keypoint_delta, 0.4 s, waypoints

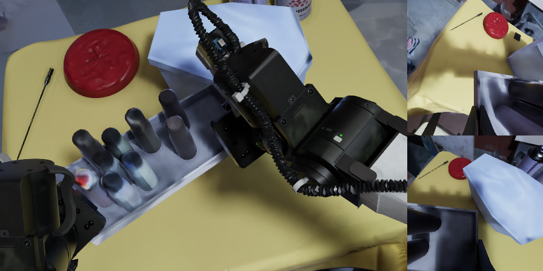R -39 627 323, -40 71 57, 81 -2 59, 3. L -247 628 199, -16 80 58, 75 -29 59, 5. Camera 860, -11 90 41, 99 13 0

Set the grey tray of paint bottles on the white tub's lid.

R518483516524493525520494514 L501474561527481519531481533
